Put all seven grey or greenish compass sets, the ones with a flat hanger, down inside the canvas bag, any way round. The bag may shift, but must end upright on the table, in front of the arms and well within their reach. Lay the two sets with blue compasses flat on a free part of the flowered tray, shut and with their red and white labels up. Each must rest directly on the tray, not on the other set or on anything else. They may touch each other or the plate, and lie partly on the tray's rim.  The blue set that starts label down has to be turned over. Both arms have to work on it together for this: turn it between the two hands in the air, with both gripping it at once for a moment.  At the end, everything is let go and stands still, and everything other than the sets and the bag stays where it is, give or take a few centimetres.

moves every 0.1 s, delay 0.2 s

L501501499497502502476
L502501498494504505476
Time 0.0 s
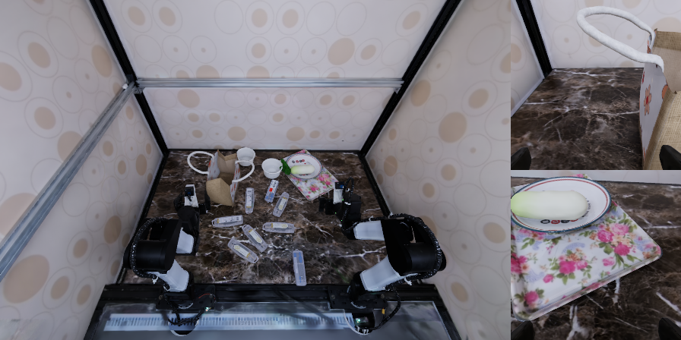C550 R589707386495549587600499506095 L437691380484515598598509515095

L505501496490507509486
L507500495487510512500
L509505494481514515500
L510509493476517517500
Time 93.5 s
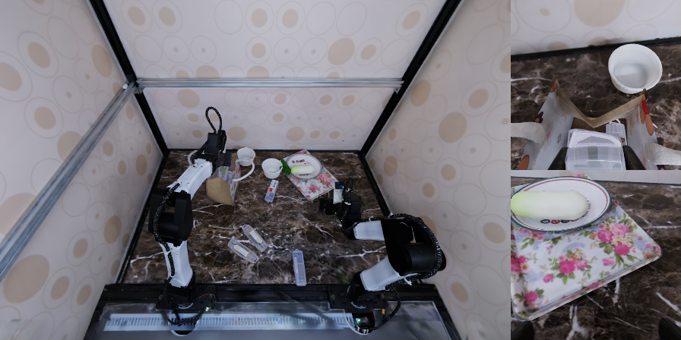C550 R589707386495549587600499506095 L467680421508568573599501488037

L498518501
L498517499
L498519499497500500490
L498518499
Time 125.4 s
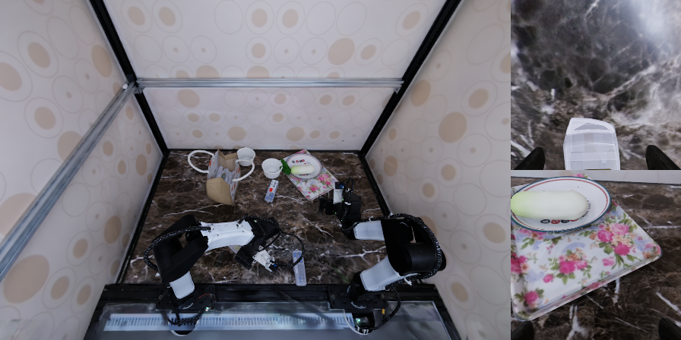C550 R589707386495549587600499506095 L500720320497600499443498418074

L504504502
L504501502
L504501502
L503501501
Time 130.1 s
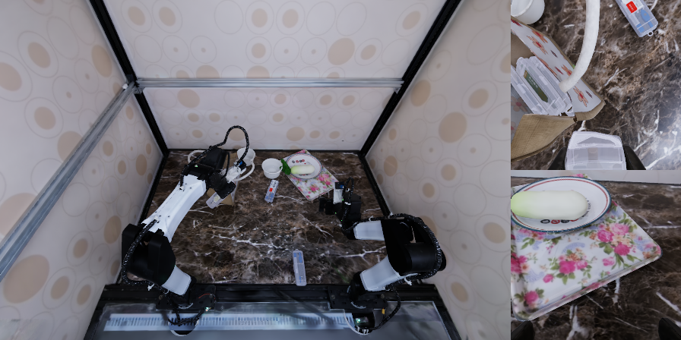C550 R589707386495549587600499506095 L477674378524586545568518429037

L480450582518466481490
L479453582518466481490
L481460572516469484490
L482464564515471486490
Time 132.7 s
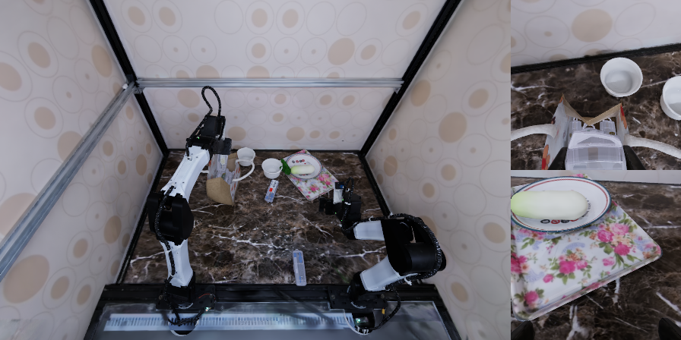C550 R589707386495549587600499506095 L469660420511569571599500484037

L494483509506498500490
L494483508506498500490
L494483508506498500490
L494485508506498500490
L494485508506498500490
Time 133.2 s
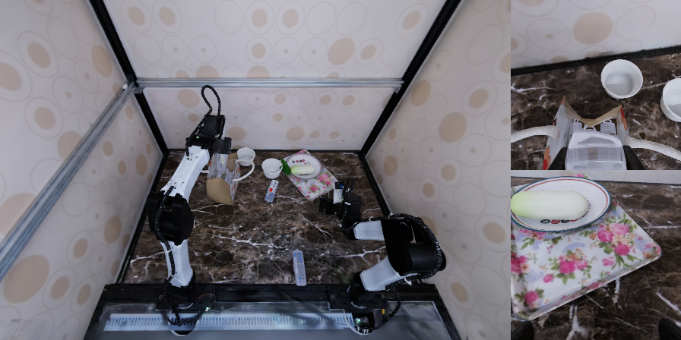C550 R589707386495549587600499506095 L469659420511569572599500485037

L494491505505497500490
L495496502504496500490
L496507501504496500490
L497514501504496500490
L498513503506497500490
L498505506509497499490
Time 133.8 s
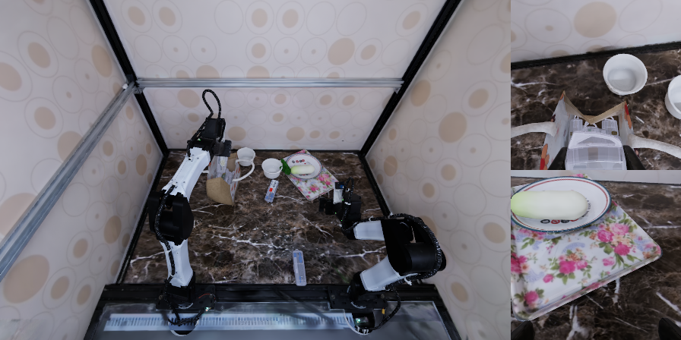C550 R589707386495549587600499506095 L468666419509571569599501486037

L500499509511498499490
L501497510512498498490
L502494510512498498490
L502494510512498498490
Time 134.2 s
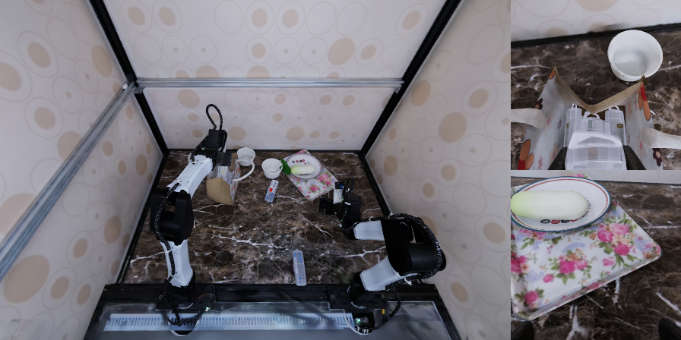C550 R589707386495549587600499506095 L467680418507574567599501488037

L502486509511498499490
L502486509511498499490
L502486509510499499490
L501487508509499499490
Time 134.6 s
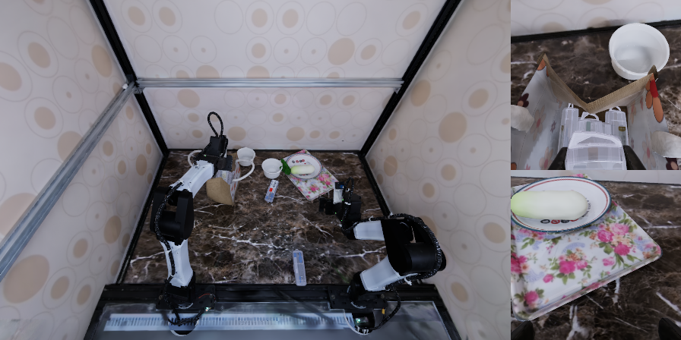C550 R589707386495549587600499506095 L468685419507572569599501489037

L500488507508499499490
L501490507507499500490
L501493505506499500490
L500494504505499500490
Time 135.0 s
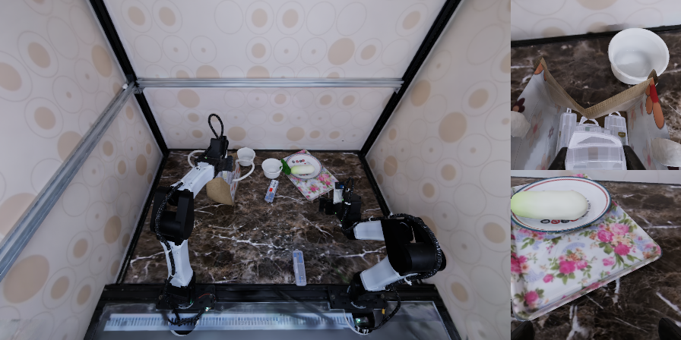C550 R589707386495549587600499506095 L468685420508570571599501489037

L500498503505499500490
L500501503504499500490
L501503502503499500490
L501502501
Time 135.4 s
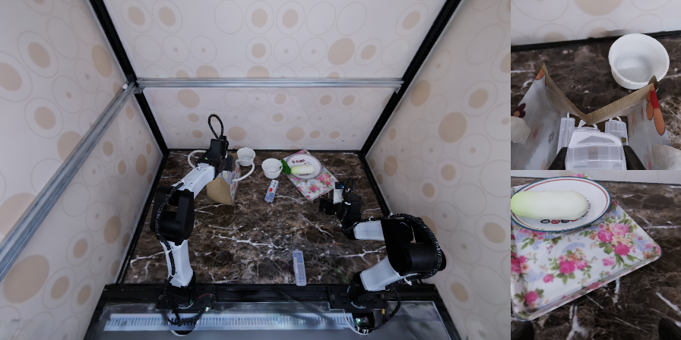C550 R589707386495549587600499506095 L468685421507568573599501489037

L501502500
L502502499
L502501500
hold
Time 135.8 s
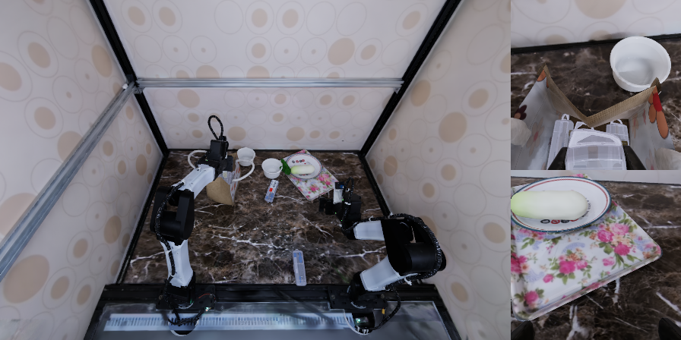C550 R589707386495549587600499506095 L468686421507567574600501490037

hold
hold
hold
hold
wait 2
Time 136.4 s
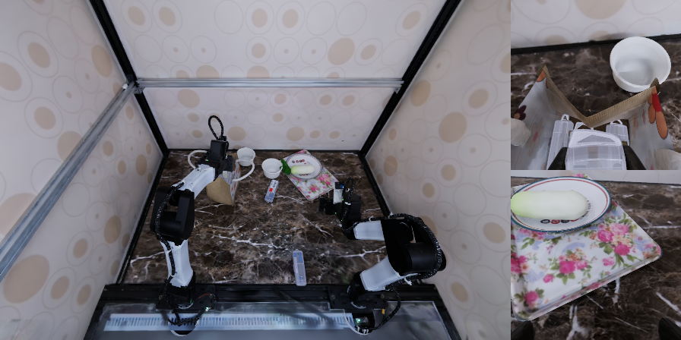C550 R589707386495549587600499506095 L468686421507566575600501490037

L500500500
hold
hold
hold
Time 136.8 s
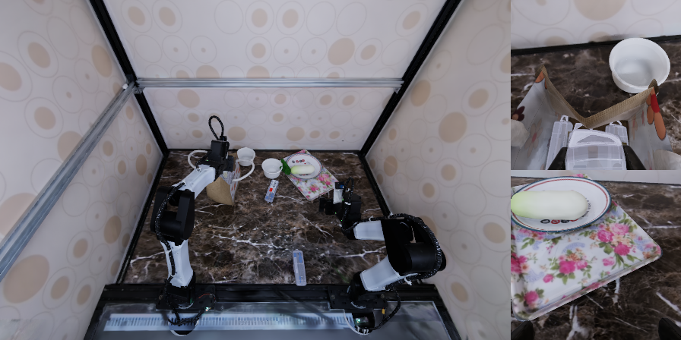C550 R589707386495549587600499506095 L468686421507566575600501490037

L500500500500500500514
L500500500500500500513
L500500500500500500510
L500498501
L500497501
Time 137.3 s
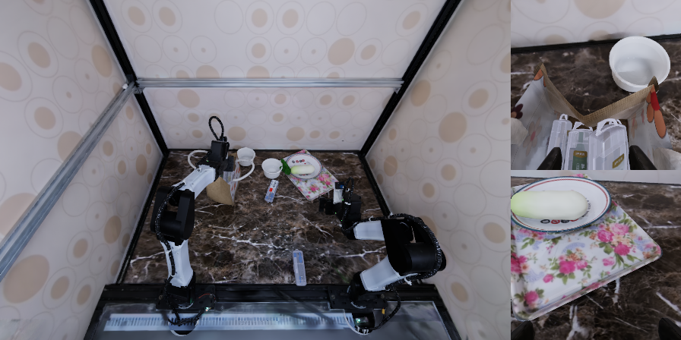C550 R589707386495549587600499506095 L468686421507566575600501490049

L500497501
L500498501
L499498501
L499491501
L499484500
L500470494498499499500
L502455490498497498500
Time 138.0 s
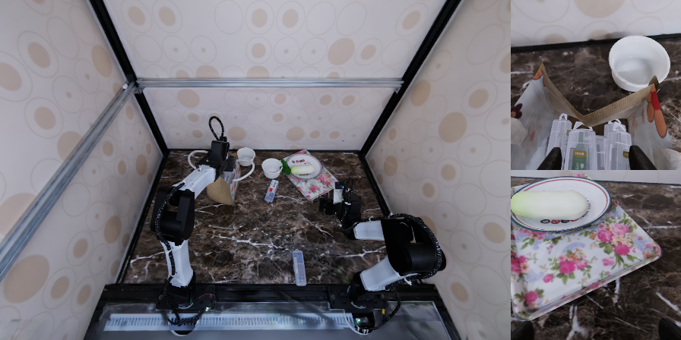C550 R589707386495549587600499506095 L468686421507567574600501490049

L512447472494491496500
L520447453490485494500
L526454436487482495500
L526462429486479496500
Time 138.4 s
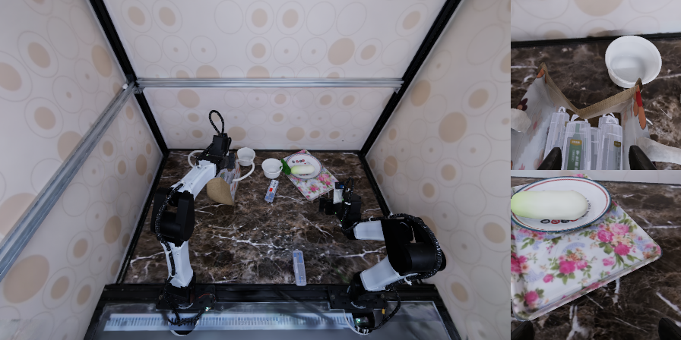C550 R589707386495549587600499506095 L472680417506571570600498494049

L523476426486479499500
L521485426487480501500
L522492428491483503500
L522493430494485504500
